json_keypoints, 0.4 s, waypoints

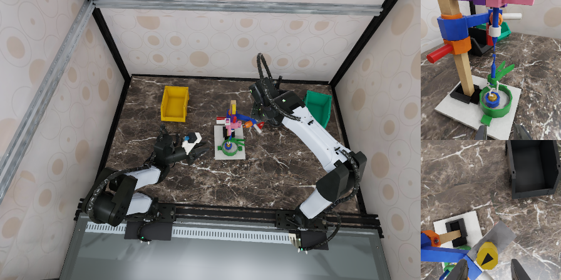R 357 -124 242, 52 -3 -85, -19 -98 -8, 39. L 253 95 143, 44 -87 -23, -89 -45 0, 26. Camera -156 48 978, 46 3 -89, 5 -100 0
{"right": {"points": [294.2, -119.4, 343.7, 362.6, -94.4, 243.8, 351.4, -152.6, 239.2]}, "left": {"points": [199.9, 198.8, 170.1, 232.3, 84.1, 143.1, 273.2, 104.9, 142.9]}}

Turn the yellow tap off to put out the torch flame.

{"right": {"points": [302.1, -118.4, 328.2, 369.9, -93.0, 227.9, 358.5, -151.5, 223.2]}, "left": {"points": [200.0, 199.0, 170.2, 232.3, 84.2, 143.2, 273.7, 105.3, 143.1]}}
